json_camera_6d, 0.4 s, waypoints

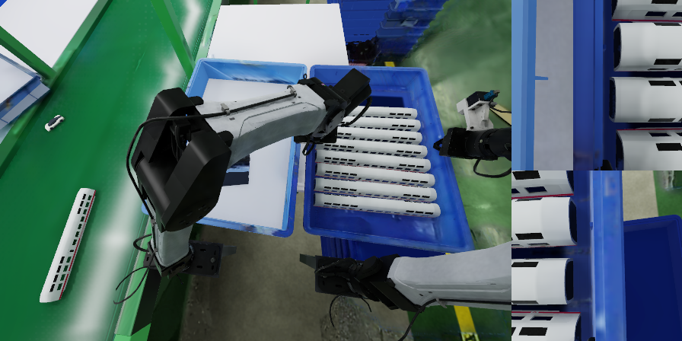R 499 -68 506, 8 -9 99, 99 14 -7, 4. L 165 -103 544, 20 -2 98, 98 6 -20, 3. Camera 536, -6 -37 -93
{"right": {"position": [0.499, -0.068, 0.506], "rotation": [0.130, -0.986, -0.105, 0.988, 0.138, -0.071], "gripper": 0.004}, "left": {"position": [0.165, -0.103, 0.544], "rotation": [0.059, -0.998, -0.035, 0.978, 0.065, -0.200], "gripper": 0.003}}

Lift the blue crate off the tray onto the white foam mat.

{"right": {"position": [0.495, -0.071, 0.517], "rotation": [0.147, -0.982, -0.117, 0.988, 0.152, -0.034], "gripper": 0.000}, "left": {"position": [0.163, -0.113, 0.551], "rotation": [0.071, -0.991, -0.112, 0.980, 0.090, -0.180], "gripper": 0.000}}
